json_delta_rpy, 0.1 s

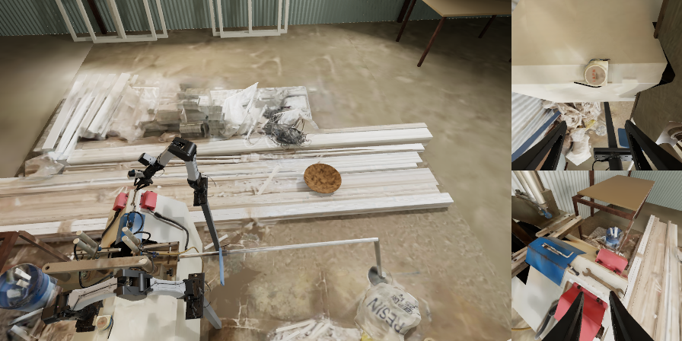R 372 -314 101, 72 44 -53, 53 -85 3, 35. L 396 391 128, -2 3 -100, -2 -100 -3, 81. Camera -273 641 1414, -5 -61 -79, -100 9 0

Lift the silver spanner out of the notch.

{"right": {"grip": 0.38}, "left": {"grip": 0.87}}
